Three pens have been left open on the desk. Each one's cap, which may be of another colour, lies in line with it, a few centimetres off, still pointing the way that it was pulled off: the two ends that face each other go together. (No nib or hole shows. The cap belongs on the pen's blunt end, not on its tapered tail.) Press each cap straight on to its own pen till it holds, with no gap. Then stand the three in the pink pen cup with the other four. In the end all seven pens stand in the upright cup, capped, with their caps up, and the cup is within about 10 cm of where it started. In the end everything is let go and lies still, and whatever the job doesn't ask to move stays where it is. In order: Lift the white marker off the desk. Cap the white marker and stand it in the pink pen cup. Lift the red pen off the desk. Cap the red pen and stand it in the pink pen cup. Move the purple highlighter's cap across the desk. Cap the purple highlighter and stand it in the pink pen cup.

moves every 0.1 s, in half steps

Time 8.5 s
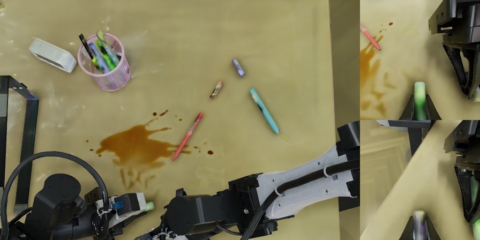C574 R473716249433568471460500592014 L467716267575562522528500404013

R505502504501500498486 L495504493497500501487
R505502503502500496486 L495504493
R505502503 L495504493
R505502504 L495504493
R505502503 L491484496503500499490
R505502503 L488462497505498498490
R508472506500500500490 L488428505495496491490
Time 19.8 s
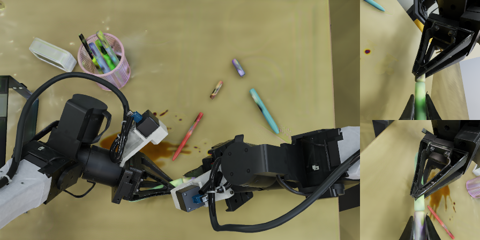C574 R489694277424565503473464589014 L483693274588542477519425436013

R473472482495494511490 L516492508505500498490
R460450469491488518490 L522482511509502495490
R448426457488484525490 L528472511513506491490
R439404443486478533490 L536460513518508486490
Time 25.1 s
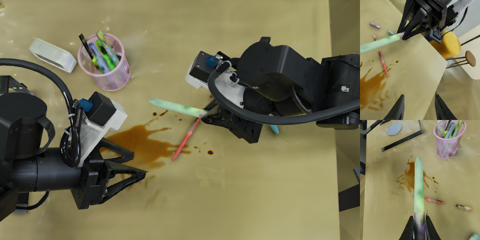C574 R496678302429570504533528590014 L474665280578561515550455426039

R488458556416562503490 L527642582534454554500
R486456556416562503490 L519644583534448548500
R480454555418562504490 L516644581533446543500
R475454555418560504490 L512644580529444536505
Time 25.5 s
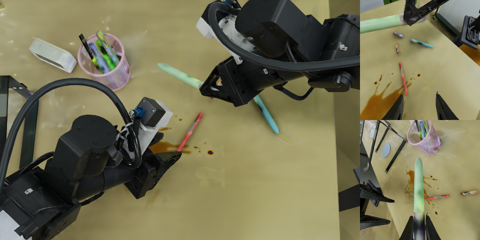C574 R496672311430571499559559556014 L485682291563565542567482428042

R471458555416560503490 L510642579527446531505
R464460556414558502490 L505628572522452524500
R456460554412558502490 L500614563517458520500
R444464551411554499490 L490592544507466517500
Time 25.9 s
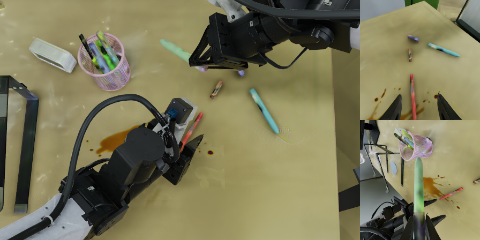C574 R491666320429570491569572507014 L490699301550562561579496439045

R435466546411552499490 L485576526502474514500
R422472540411548496490 L487546518500482509500
R416476535410546494490 L489528513502486505500
R407482535413542491490 L491522509500488504500
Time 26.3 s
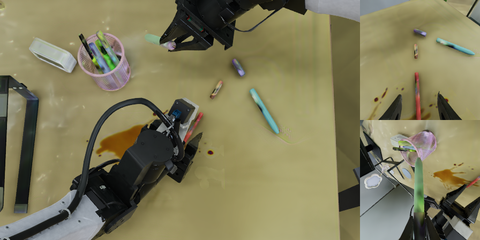C574 R479663327428566479568562460014 L490703303545562564582499443045

R406486536417538488490 L492524507499488506500
R416496535434530490490 L490526506497490505500
R427502531446524491490 L493526505497490505500
R451512523463516493490 L493518505498492504500
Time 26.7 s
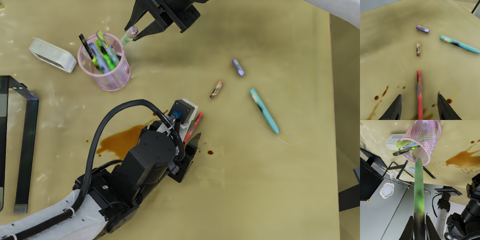C574 R466662332428562469563540433014 L489706303542564565584500445045

R465518516476510495490 L497506505
R481516511487504496490 L500498504
R488510510492502498490 L503498504
R492506507 L504498502
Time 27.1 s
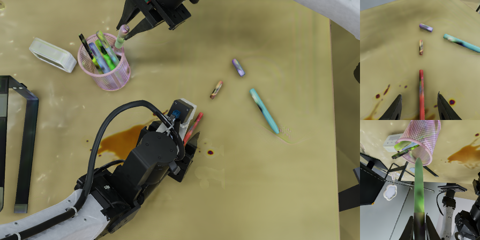C574 R463664333428561467562534429014 L488707304540564566585501447045

R494506508 L504498502
R494506508
R494506508
R496508507
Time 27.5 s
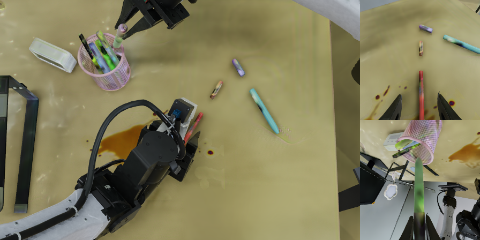C574 R462664333428561466561534429014 L488706304541564566585501447045

R499508506
R500506504
hold
hold
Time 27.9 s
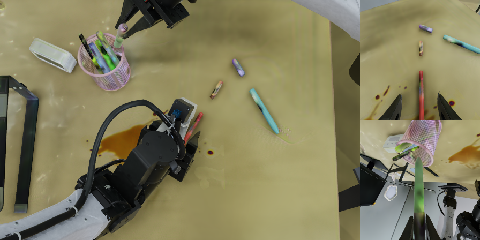C574 R462665334428561466561533428014 L488707304541564566585501447045

hold
R496506503 L503506504
R494514504 L507512508
R485534508 L511524514
R479550512 L514534520
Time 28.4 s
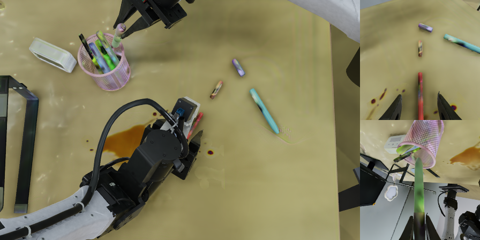C574 R461667335427560467561534428014 L490709305541564566585501447045

R476568513 L513536520
R477576511 L509536518
R480582508 L505526516500498500500
R482586505496500494490 L505520513
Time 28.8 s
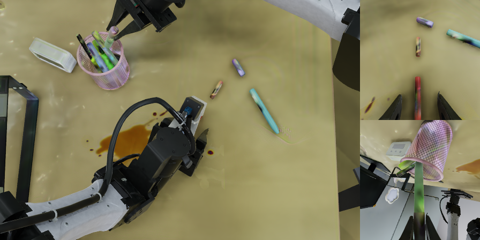C574 R456675338426559467560536429014 L492715307540564565585501447045

R486586502497500492490 L501514512
R489588499496500489490 L497508510
R495574497496500489490 L495508506
R495556496497500492490 L494508504
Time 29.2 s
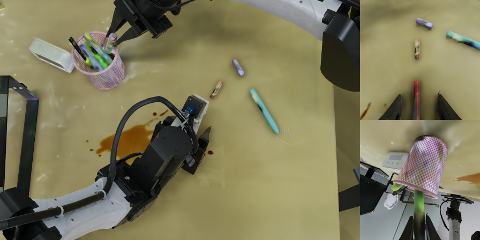C574 R454684339427560467561534428014 L493716308541563566585501447045

R498536495 L492508503
R499526493 L492508503
R502522492 L492508503
R502522492 L494508499
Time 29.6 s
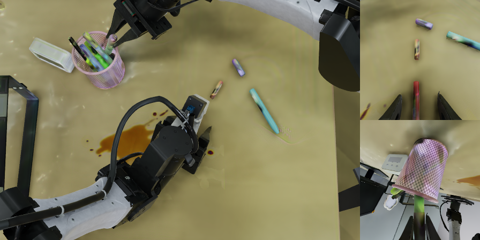C574 R453685340427560467561534428015 L493716308541563566585501447045

R502524492 L494508499
R502524492 L494508499
R505522494 L494508499
R504516497 L494508499
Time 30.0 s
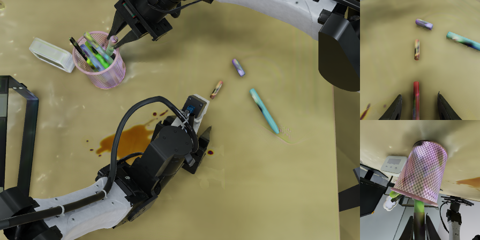C574 R454687340428560467561534428015 L494716309541563566585501447045

R504512497 L494508499
R501504498 L494508499
R501504498 L495506497
L495506497
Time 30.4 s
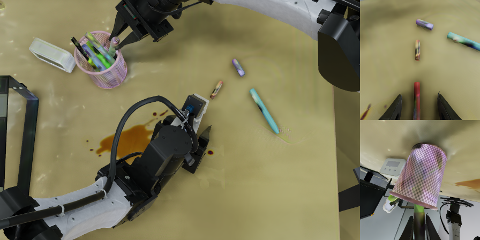C574 R454688340428561467561533428015 L493716309541563566585500447045

L495506497
L495506497
L495506497
L495506497
L496506498
R499500497500500500514 L493506496499500502488
R499500497500500500511 L490506497499500502488
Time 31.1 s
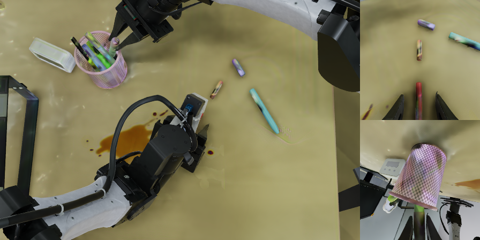C574 R454688339428561467561533428021 L493716309540563567585501448037

R501500498500500500509 L494506495499502502460
L497506492499502502466
L498506490497502501489
R499494502 L498506490498502504493
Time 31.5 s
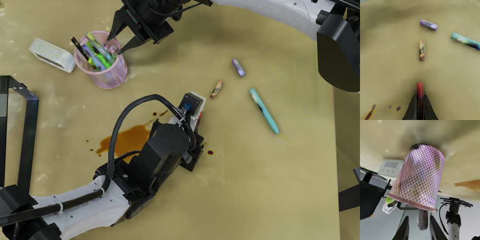C574 R454689339429562467561532428026 L492716310540562567586500448008

R499494502 L500506491499502502493
R499494502 L500504491499502502493
R508460502502502505500 L498506490
R517428502505502507500 L500506491
R539412506522488513500 L499506493
R558394513540472518500 L499504493
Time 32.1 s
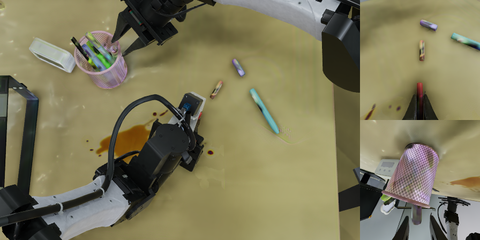C574 R456688338430563466563530428026 L492716310540562567586500448008

R566416524559452525500 L499506493
R566450537573440529500 L499506493
R557490539578428532500 L499506493
R551514532577418529500 L499506493
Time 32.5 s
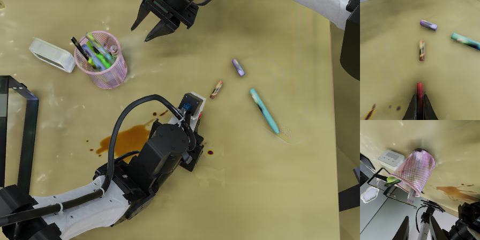C574 R468683341435567466575553461026 L492716310540562567586500448008

R547512523577412533500 L499504493
R541510525577408538500 L499504493
R535508524575406541500 L499506493
R534508521573406542500 L499506493
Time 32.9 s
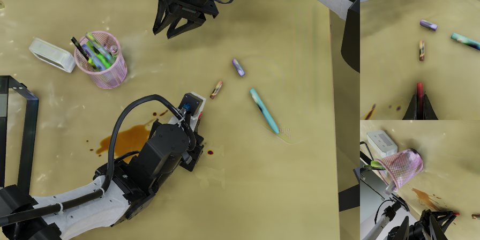C574 R477687343443572461574566513026 L492716310540562567586501448008

R536514513569404545506 L499504493
R538518505565404545506 L499504493
R538520501559402547506 L499504493
R540524495555402547500 L499504493
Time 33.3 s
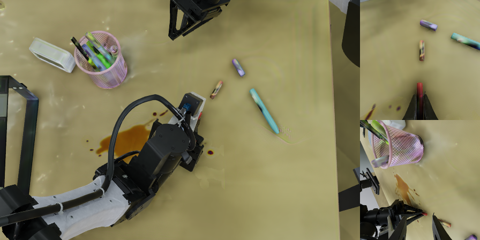C574 R485690342449574456545566560033 L492716310540562567586501448008

R538522492555402551505 L496474489500502500493
R536510491555402556500 L495444488504502497493
R537502480552402557505 L482406496488508488493
R536494477551402560500 L476374508476514477493
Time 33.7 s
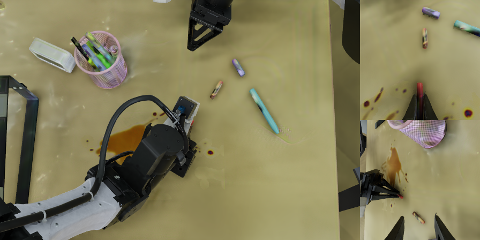C574 R490694340454575452503555583038 L488716306538569562585501447008

R534494472549404564505 L476356531461518456493
R533494469545404567500 L493344546454520440493
R536496464543406568505 L535356528446528429493
R536494462541408571500 L567376499441536424493
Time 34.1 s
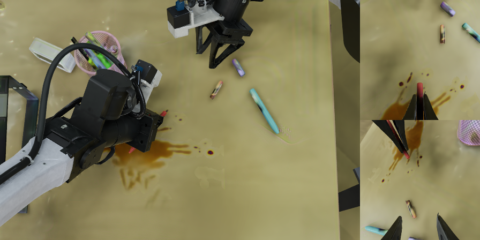C574 R499702333462573444447532578045 L476705309551581530581467452008

R535502461534418568500 L590388480449538426493
R528508465527428562500 L594408468453538432493
R516510472518450549500 L579420472467530448493
R507508481513466537500 L563422484482522460493
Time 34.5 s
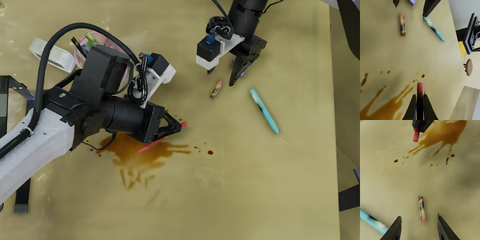C574 R505709327466571438419511558046 L485699302572570498562435456008

R498490490507482526500 L547428501496512471493
R493478496504490520500 L535436510504506478493
R491472500503496517500 L528446516508504484493
R490472502502498514500 L524450519509502487493
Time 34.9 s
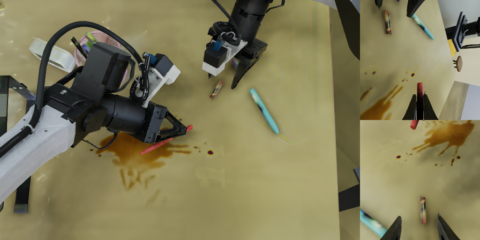C574 R505710327466570438415506553046 L487697300576565493557430457008

R491472500501498512500 L523452520511502487493
R491470500501498512500 L522452520510502489493
R492472503502500510500 L518458518509500491493
R495476502501500507500 L510472512507500495493
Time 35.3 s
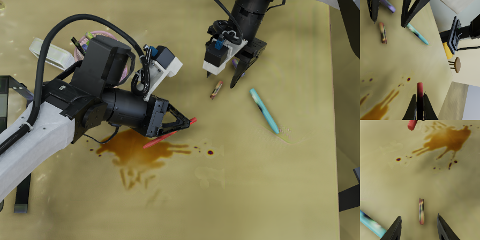C574 R504708327463569438415502552046 L489693302578562495554429455008

R496486500 L505482504
L504486502
L504488502
L502490501
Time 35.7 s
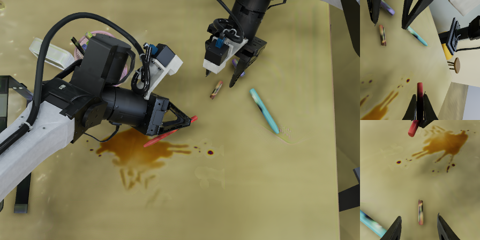C574 R504707326463568437415501552046 L489692303578562495554429455008

L502490501
L502490501
L502492501
L501494498
L501494498
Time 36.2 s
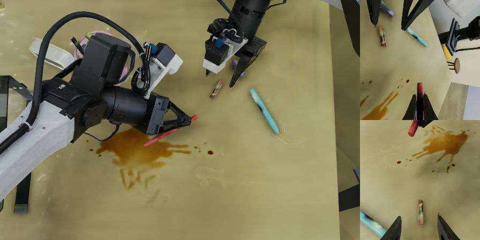C574 R504707326463568437415501552046 L490692303578562495554429455008

L501494498
hold
R502504501
R502504501
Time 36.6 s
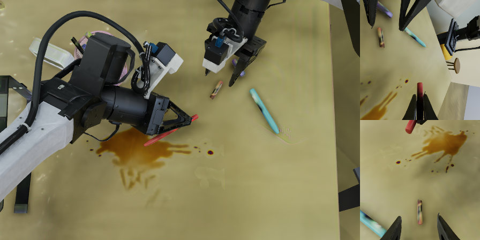C574 R504706327462569438415501552046 L490691303579562496553429454008

R502504501
R502504501
R502504501
R502504501
R503510495 L500476504504500497493
R505518489 L503448508509500495493
R503532484 L500472504504500497493
R506544478 L498506499497500501493
R508546475495500496500 L495534496492500503493
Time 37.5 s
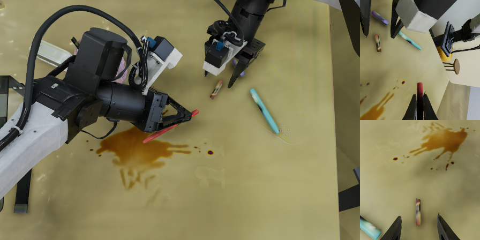C574 R503710327461569439415498552046 L490686304580560498552429452008

R505546471494500495500 L495542496492500503493
R505544471493500492500 L495542496492500503493
R507542472493500492500 L494546490488500505493
R504540478491500491500 L492546489488500505493
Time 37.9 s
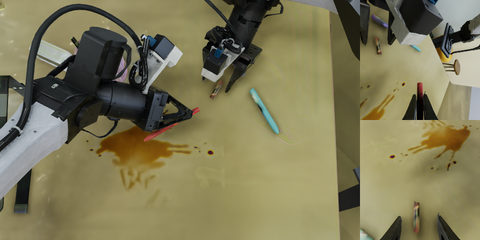C574 R502713326460569440415496552046 L491685304580560499551430450008

R503538484491500491500 L492546489488500505493
R503532486491500491500 L492546489488500505493
R501522489494500495500 L494546490488500505493
R497514492 L495540493489500504493
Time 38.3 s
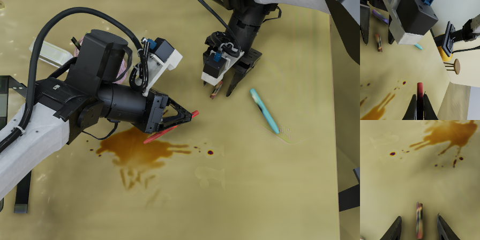C574 R503716325462569438414499552046 L490688303580561497552429452008

R497510492 L495530496492500503493
R497510492 L496514498
R499512493
R499510493
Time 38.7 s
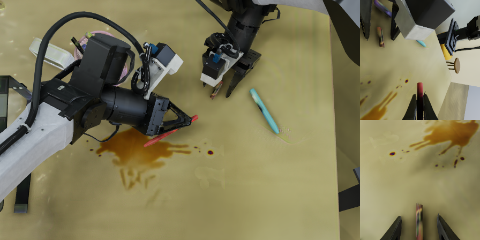C574 R502716324462569438414500551046 L490691303579561496553429454008

R500506496
R500506496
R501506498
R501506498
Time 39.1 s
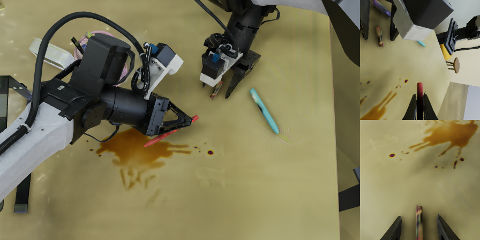C574 R502716324462568437414500552046 L490691303579561495553428454008

R503506499
R503506499
R503506499
R503506499
R503504499
R503504499
R503504499
R503504499
R503504499
R503504499
R503504499
R503504499
R503504499501500498479
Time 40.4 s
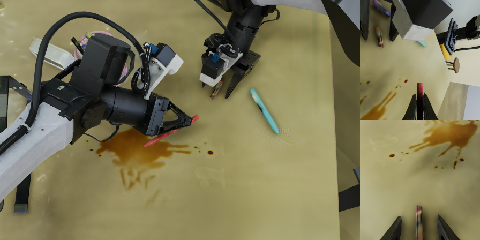C574 R502716324462568437415500552041 L490691303579561495553428454008

R503504499501500498479
R504504500501500498490
R506504501
R506504501
R506504501
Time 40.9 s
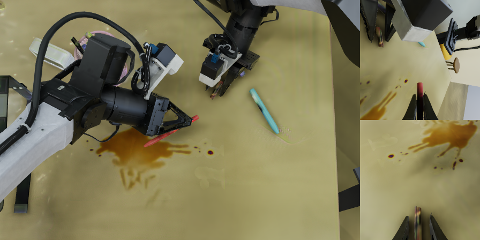C574 R501717324462568437414500552026 L490691303579561495553428454008

R506504501501500498475
R505504498499500497475
R505502498499500497492
R504502500501500498492
R504502500501500498492
R504502500
R504502500
R505476507502502501492
R509448513505504504492
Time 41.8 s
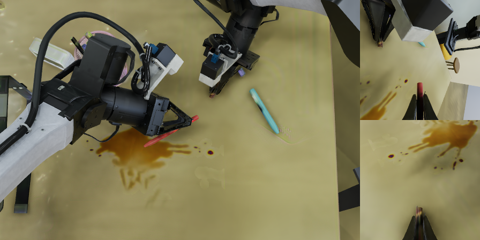C574 R502716324462568437414500552009 L490691303579561495553428454008

R525430517510518512492 L516498512
R537414520514532520492 L532496525504500500493
R544406519514546531492 L555504543
R542406514510552538492 L574506550503496499493
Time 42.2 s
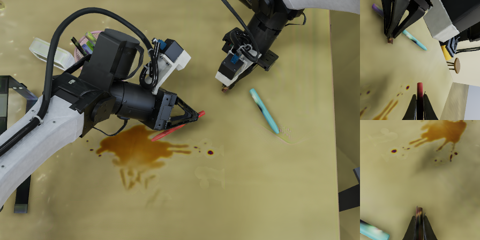C574 R508713326452571449421491561009 L493693305579561495552429453008

R543418499500550540492 L565508541
R542428487492548543492 L544508528496496503493
R544432484489542546492 L523496520
R547434476485538544492 L514486516
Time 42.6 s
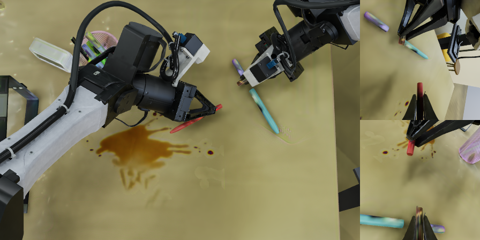C574 R516708326425561474447468578009 L501697310579561493552428454008

R523436467482524540492 L510484512
R499440457482508536492 L509486509
R482450460483496525492 L509486509
R476456462483490516492 L509486509
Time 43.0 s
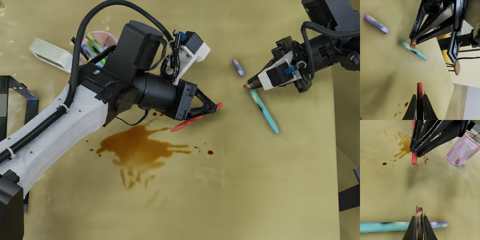C574 R518706323416550480459466584009 L501696310579561494552428454008

R480456472490488515492 L508488506
R486458484495490515492 L505494504
R490460493499492515492
R490460493499492515492
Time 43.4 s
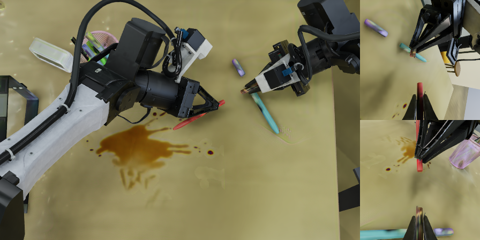C574 R517705321416549476458469585009 L502695311579561495553428454008

R490460493500492513492
R490460493500492513492
R491464496502492514492
R492468498504494511492
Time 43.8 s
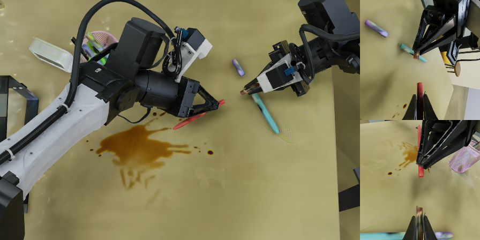C574 R516704320415547474457469585009 L502695311579561495553429454008

R493476501503496508492
R493484505
R495490506
R497496505
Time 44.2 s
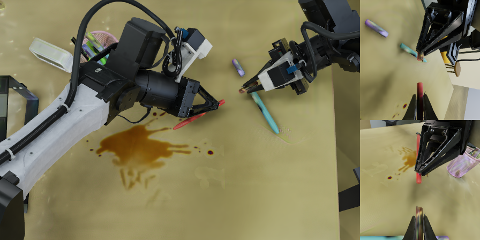C574 R515701319414544473457467584009 L502695311579562495553429454008

R498498504
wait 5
R493500496 L500498500
R486498493 L499496502
R479494488 L498494504
R477494489 L499494506
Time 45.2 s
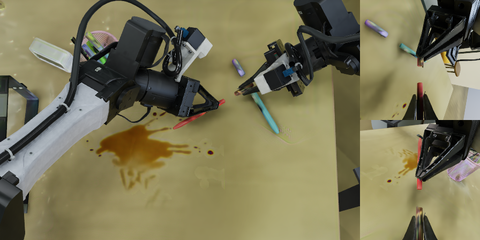C574 R513700318414543472456465583009 L502694311579562495553429455008

R481496493497506496492 L497496505
R488500497497506496492 L497498505
R495502502497506496492 L496498505
R498504504497506496492 L496498505
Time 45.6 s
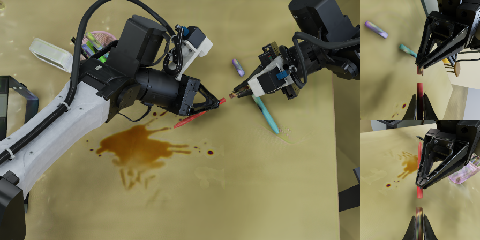C574 R511699317414544472456466583009 L502694311578562495553429455008

R498504504 L496498503
R499504502 L496498503
L496498503
hold
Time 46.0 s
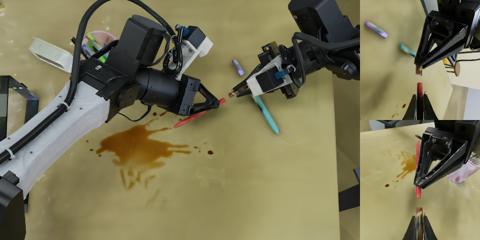C574 R510699317414544474457466584009 L502694311578562495553429455008

R502504501
R503504499
R501504498
R502502496
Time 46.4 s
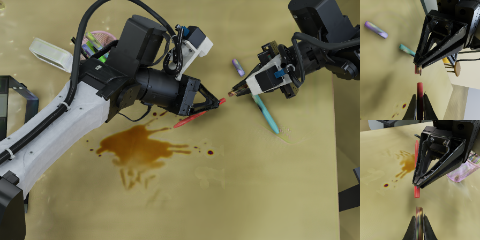C574 R510699317414544474457466584009 L502694311578562495553429454008

R502504496
R504504497
R504504497
R504504497
R504504497
R504504497
R504504497
R504504497
R504502497
R501502498
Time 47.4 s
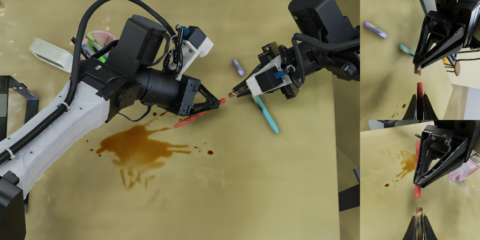C574 R511699317414544474457467584009 L502694311579561495553429454008

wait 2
L498502504
L496504505
L496504505
L496504505
L499504502
L499504502
L500504500
L500504500
L499504502
L500504500
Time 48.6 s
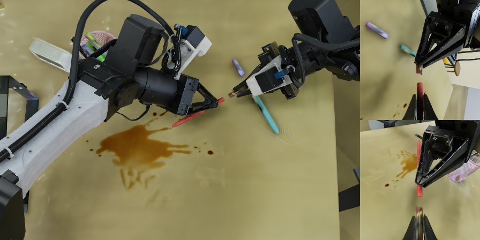C574 R511699317414544474457467584008 L502694312579561495553429454008

hold
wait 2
R496498498
R492498494
R493498496
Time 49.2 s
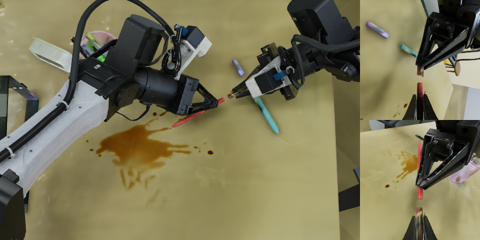C574 R510699316414544473457466583008 L502694312579562495553428454008

R496500498
hold
hold
R495498497
R491498496
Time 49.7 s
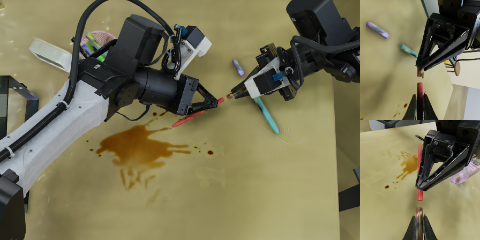C574 R509699316414544474457466583008 L501694312579562495553428454008

R488496492 L503502499
R488498492
R485486472496490505492 L509500504504500500493
R483476454490480511492 L513500511507500499493
